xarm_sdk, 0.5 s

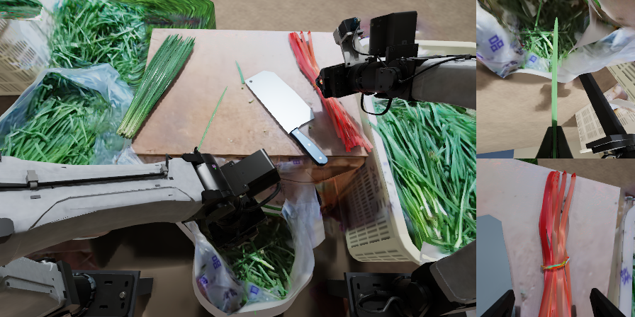R 478 -221 74, 64 20 -74, 30 -95 1, 76. L 108 -13 13, -25 -32 -91, 50 -85 16, 5. Camera 40 11 561, 41 0 -91, 1 -100 0
right.set_servo_cartesian([477.7, -221.3, 74.2, 179.5, -42.3, 18.0])
right.set_gripper_position(682)
left.set_servo_cartesian([107.6, -12.8, 13.2, 169.9, 22.1, 26.8])
left.set_gripper_position(45)

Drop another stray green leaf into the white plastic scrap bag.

right.set_servo_cartesian([478.7, -221.9, 74.5, 179.2, -42.3, 17.9])
right.set_gripper_position(686)
left.set_servo_cartesian([109.1, -14.8, 18.5, 168.6, 21.9, 26.2])
left.set_gripper_position(28)
